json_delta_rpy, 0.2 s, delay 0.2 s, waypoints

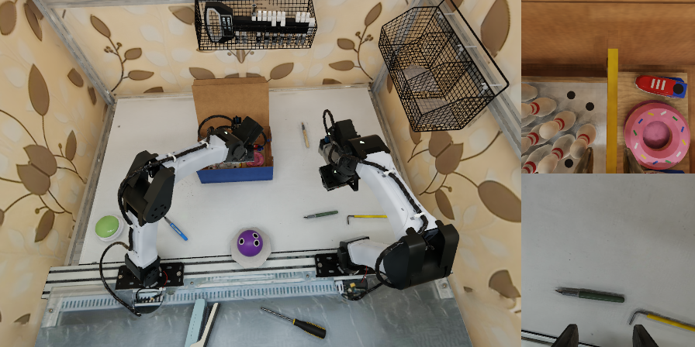R 219 -263 145, 17 5 -99, 26 -96 0, 40. L 387 19 74, 50 0 -87, -1 -100 -1, 24. Camera -141 -33 889, 48 -2 -88, -6 -100 -1

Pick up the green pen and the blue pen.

{"right": {"position": {"x": -10.0, "y": 0.6, "z": -12.0}, "rotation": {"roll": 1.3, "pitch": 1.4, "yaw": -16.6}}, "left": {"position": {"x": 0.0, "y": 0.0, "z": 60.0}, "rotation": {"roll": -0.2, "pitch": 0.5, "yaw": -0.3}}}
